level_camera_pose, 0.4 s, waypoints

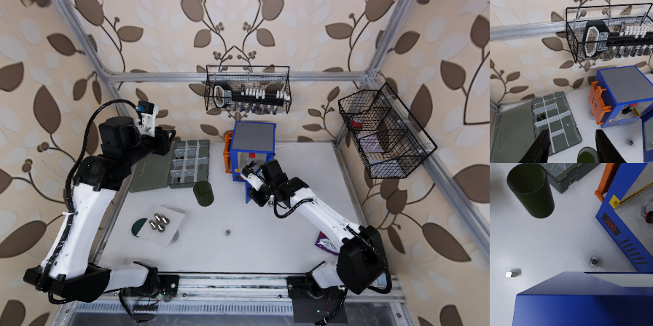R 22 726 430, -48 78 40, 64 0 77, 12. L -259 454 495, 25 36 90, 96 -1 -27, 45. Camera 895, -1 78 63, 100 2 0
R505681357452578540564500577012 L435614374525536590596499473045

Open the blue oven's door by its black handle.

R521682352439577518529501596000
